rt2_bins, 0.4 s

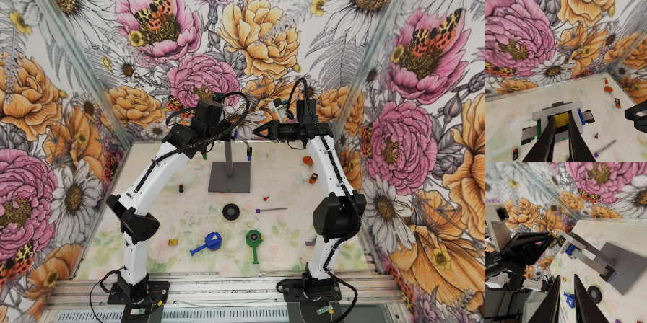R 436 -120 362, 30 90 -30, 52 -42 -74, 20. L 460 -1 377, 83 -27 -48, -29 -96 3, 19. Camera -140 -58 887, 64 -1 -77, -1 -100 0

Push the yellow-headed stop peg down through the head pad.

0 128 128 128 128 128 128 201 127 128 126 130 131 127 255
